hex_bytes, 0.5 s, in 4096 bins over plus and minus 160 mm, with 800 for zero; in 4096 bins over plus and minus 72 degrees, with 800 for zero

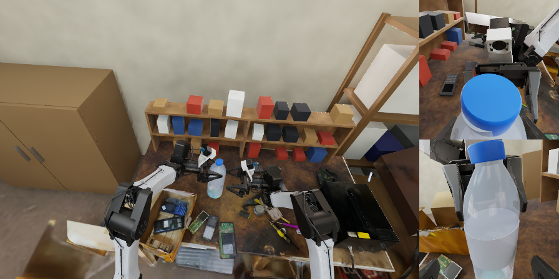R 104 737 475, -100 -2 5, 5 19 98, 94. L 59 693 493, 97 24 3, 5 -9 -99, 63. Camera 881, 2 72 70, 100 -3 0

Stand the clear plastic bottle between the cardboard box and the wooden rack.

82783D6D77708087F70007E357265F9078167CA64E
